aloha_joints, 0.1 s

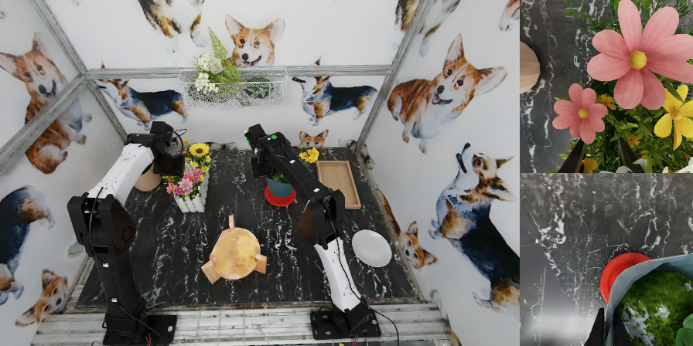R joints 27 133 138 -75 11 21, 477 -86 153, 38 -1 -93, 10 -99 5, 8. L joints -5 121 117 -66 -2 -6, 485 262 152, 35 0 -94, 2 -100 0, 29. Camera -60 -50 794, 64 -1 -77, -2 -100 0
[-0.091, 2.116, 2.048, -1.149, -0.039, -0.107, 0.31, 0.468, 2.328, 2.409, -1.304, 0.184, 0.363, 0.08]

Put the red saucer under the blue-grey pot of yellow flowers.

[-0.089, 2.115, 2.045, -1.148, -0.039, -0.105, 0.43, 0.465, 2.293, 2.285, -1.205, 0.181, 0.361, 0.00]
